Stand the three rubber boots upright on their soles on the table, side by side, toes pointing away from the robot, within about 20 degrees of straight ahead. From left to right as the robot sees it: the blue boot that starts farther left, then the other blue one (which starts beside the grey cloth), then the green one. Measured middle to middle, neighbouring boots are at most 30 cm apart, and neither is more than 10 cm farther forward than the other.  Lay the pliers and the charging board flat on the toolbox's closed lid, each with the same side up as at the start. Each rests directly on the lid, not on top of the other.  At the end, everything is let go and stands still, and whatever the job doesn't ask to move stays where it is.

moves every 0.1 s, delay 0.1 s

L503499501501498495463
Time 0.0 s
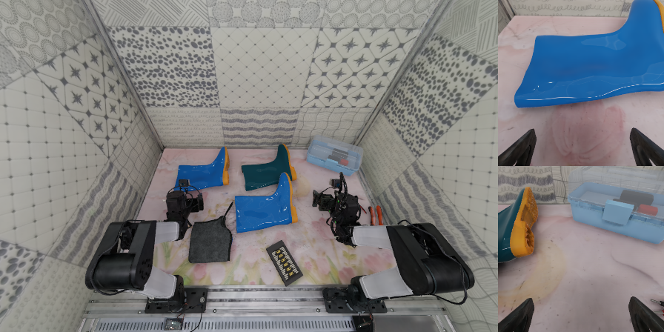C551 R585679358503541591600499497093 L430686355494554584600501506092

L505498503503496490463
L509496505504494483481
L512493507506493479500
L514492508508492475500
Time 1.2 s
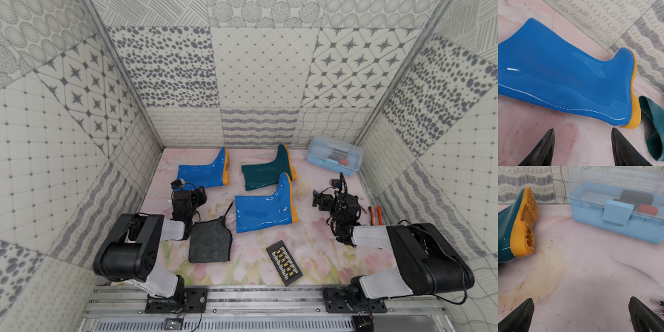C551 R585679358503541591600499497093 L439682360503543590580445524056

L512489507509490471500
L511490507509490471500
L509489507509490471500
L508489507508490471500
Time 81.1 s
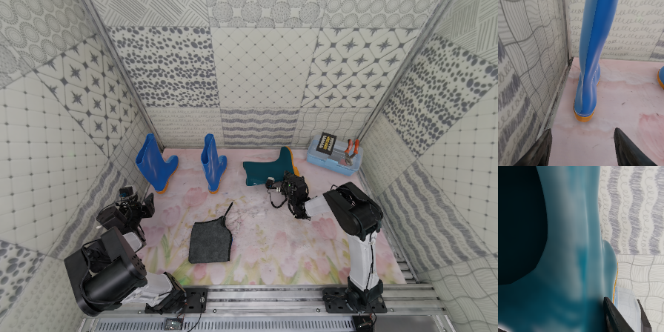C551 R544688388492533594514407534043 L388669345489528595599499511061

R487428508521498512490
R487429508521498512490
R487429508521498512490
R487430508521498511490
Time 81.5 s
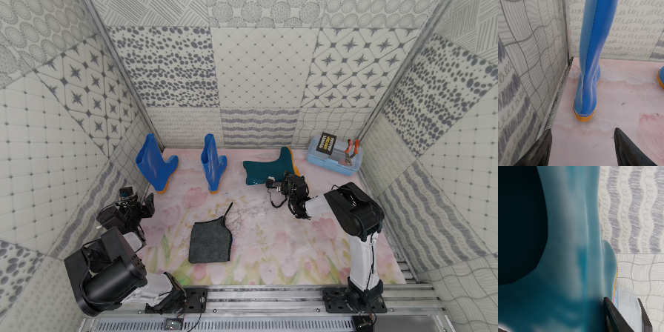C551 R544687387492533594516407534043 L388669345489528595599499511061

R488433508521498510490
R490443508519499509461
R493454508516499508463
R496461508515500507463
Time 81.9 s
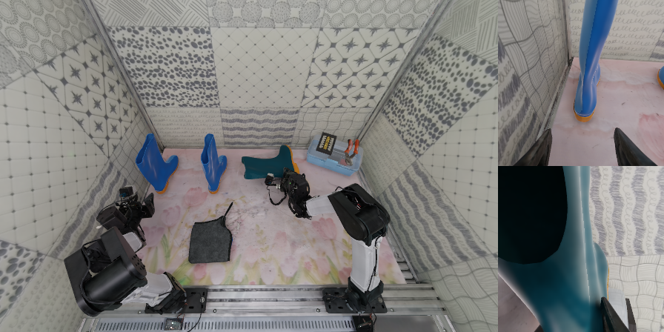C551 R542679388489528595519406530038 L388669345489528595599499511061

R498465508514500506463
R498467508513500506490
R498470507511500505490
R498475506509500504490
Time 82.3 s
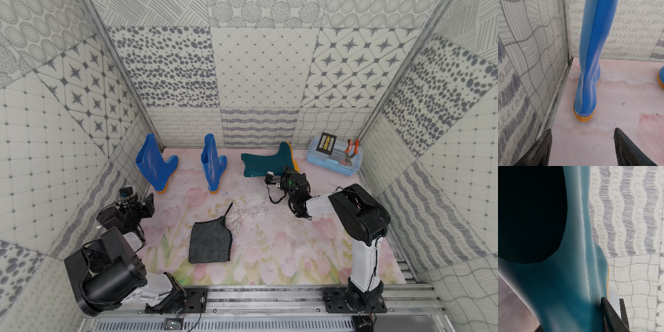C551 R541676388489523597521406525038 L388669345489528595599499511061

R499480505508500503490
R499486504506500502490
R500493502503500501490
hold
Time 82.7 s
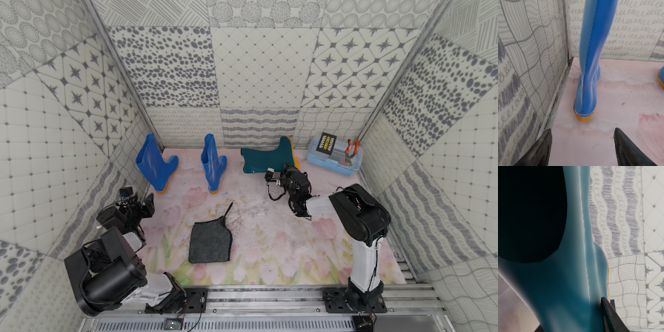C551 R540670390488515598525405518038 L388669345489528595599499511061

R501503500
R501504499
R500504499
R500504499
R500504499
R501504499
R493506494499501504490
R485508487499503509490
R476511479499505517490
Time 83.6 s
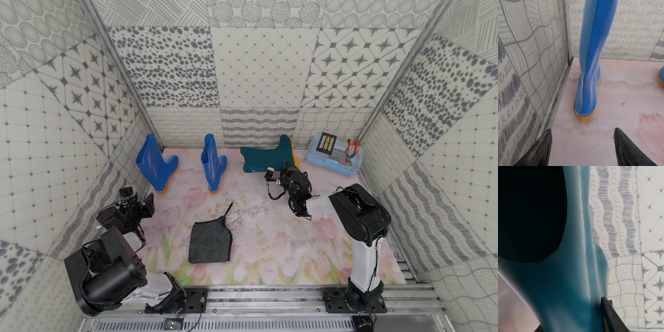C551 R540669390488514598526405517038 L388669345489528595599499511061

R469514473499506522490
R468518469499507526490
R472524469499509528490
R477529470498511528490
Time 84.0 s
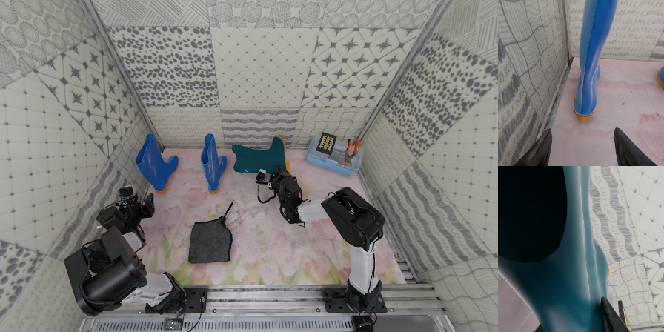C551 R527667382487510599544411514038 L388669345489528595599499511061

R480535471496512528490
R483536476495511527490
R486532482496510528490
R490526491497509529490
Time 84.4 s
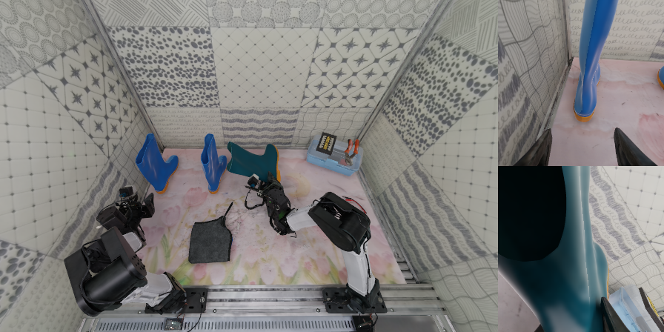C551 R517670373490507599566426512038 L388669345489528595599499511061

R491521497497507530490
R493520499497506530490
R492522499497504530490
R493526497496503529490
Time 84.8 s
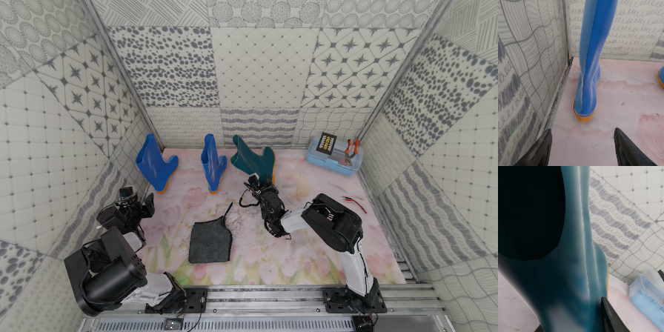C551 R513670373494505600586449508038 L388669345489528595599499511061

R494530496495501528490
R499532496495501527490
R502532497495501527490
R505533497495501526490
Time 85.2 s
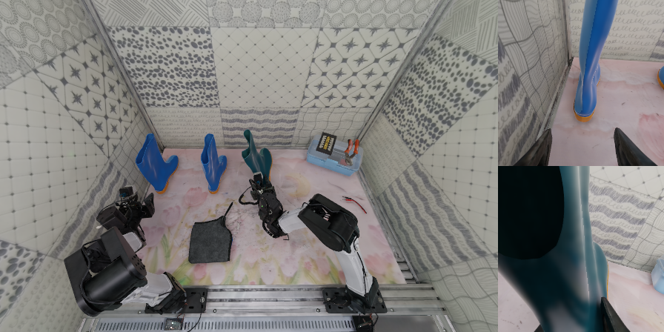C551 R512671373494503600597476507038 L388669345489528595599499511061

R508535497495500524490
R508534497495500516490
R508537496495500511490
R509540496494500507490
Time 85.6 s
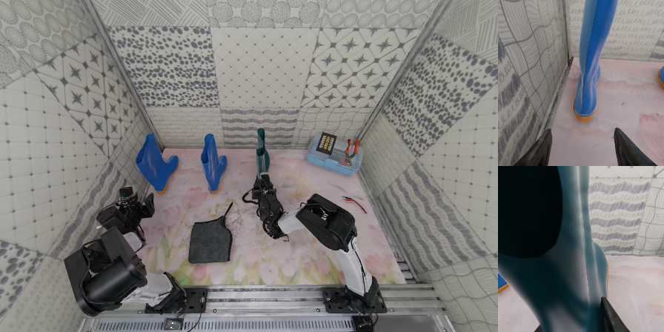C551 R512671372494501600600500506038 L388669345489528595599499511061

R509543496494499504490
R509545496493499501490
R507544496493499499490
R505540496494499498490
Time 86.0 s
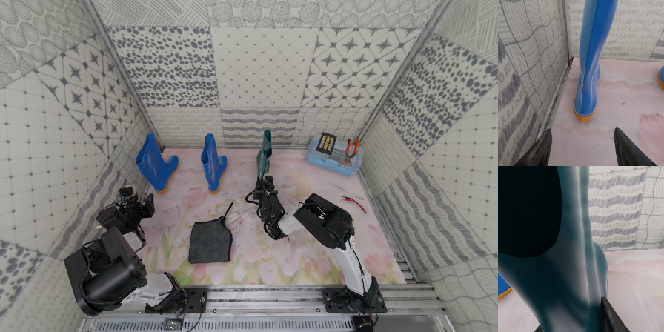C551 R514673373494500600599510506038 L388669345489528595599499511061

R504537496494499497490
R504535496494499496490
R504534496494499495490
R504534496494499495490
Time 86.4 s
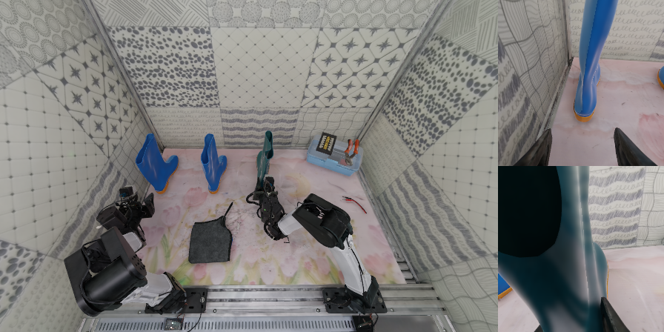C551 R514674373494500600599512506038 L388669345489528595599499511061

R504534496494499495490
R504532496494499494490
R504523497495500495490
R502509499497500498490
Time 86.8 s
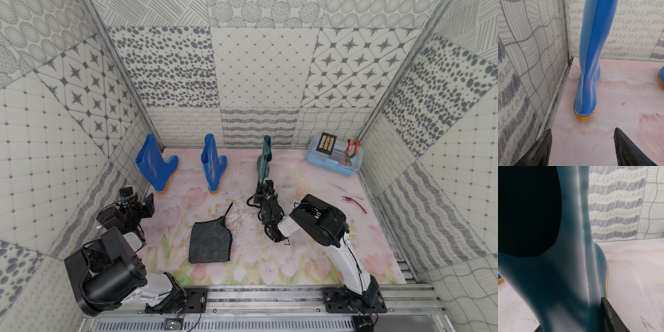C551 R515681372493504600599509507038 L388669345489528595599499511061

R501502500
R501502500
R501502500
R501502500
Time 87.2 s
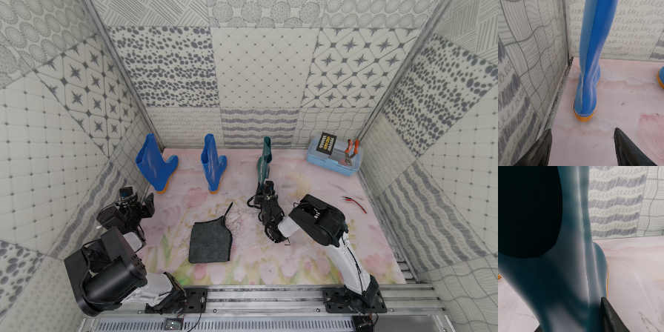C551 R515682371493504600599510507038 L388669345489528595599499511061

hold
R501502500
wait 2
R500502500
R500502500
R500502500
R500502499
R500502499
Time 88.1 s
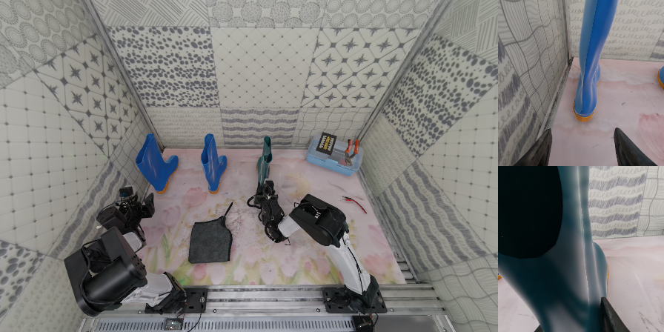C551 R515682372493505600599510507038 L388669345489528595599499511061

R501503499
R501503499
R501503499
R500501498500500499525
R500499497500501499525
R500495491499500499522
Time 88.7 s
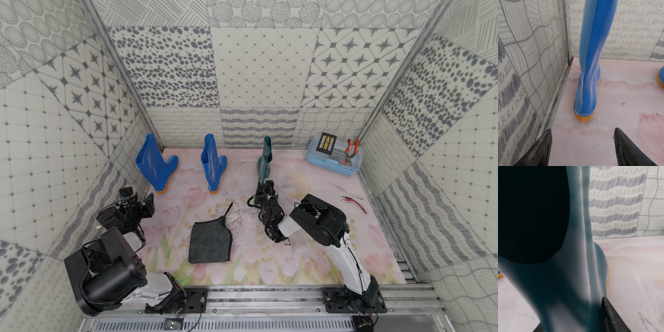C551 R515682372493505600599509507050 L388669345489528595599499511061

R500491485498500499500
R501487477497500499500
R499487470495500499500
R498492464493500498500
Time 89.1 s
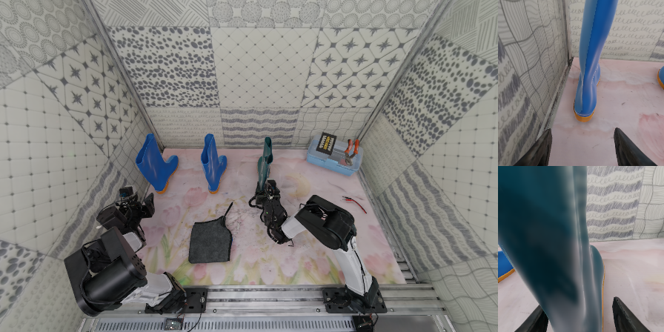C551 R516678369493505600599509506061 L388669345489528595599499511061

R500497463491501497500
R505503464488501495500
R509508467486501493500
R510512474487502492500
